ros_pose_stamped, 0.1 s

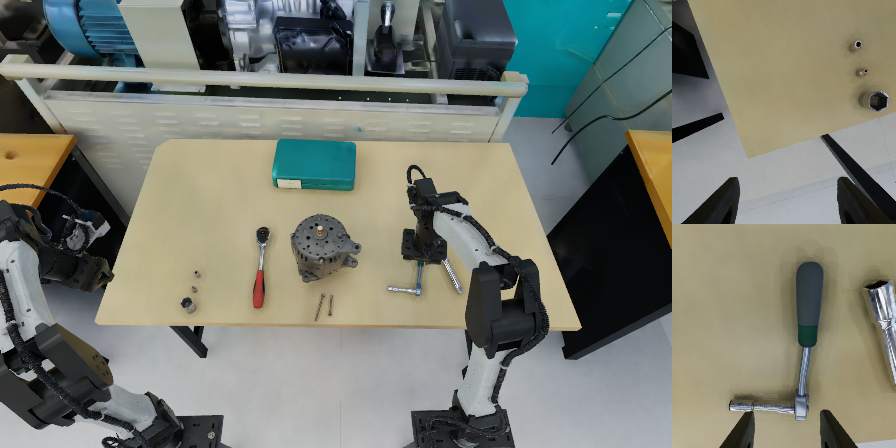R 372 -250 83, 7 -2 -100, -19 -98 0, 40. L 289 460 195, 31 -12 -94, -35 -94 0, 60. Camera -99 -23 948, 56 -2 -83, -2 -100 1
right_pose: {position: {x: 0.3720, y: -0.2502, z: 0.0827}, orientation: {x: 0.995, y: -0.093, z: 0.037, w: 0.004}}
right_gripper: {position: 0.0404}
left_pose: {position: {x: 0.2895, y: 0.4603, z: 0.1948}, orientation: {x: 0.970, y: -0.172, z: 0.168, w: 0.032}}
left_gripper: {position: 0.0598}

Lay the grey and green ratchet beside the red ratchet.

right_pose: {position: {x: 0.3594, y: -0.2582, z: 0.0726}, orientation: {x: 0.995, y: -0.097, z: 0.010, w: 0.000}}
right_gripper: {position: 0.0411}
left_pose: {position: {x: 0.2895, y: 0.4601, z: 0.1949}, orientation: {x: 0.970, y: -0.172, z: 0.168, w: 0.033}}
left_gripper: {position: 0.0599}
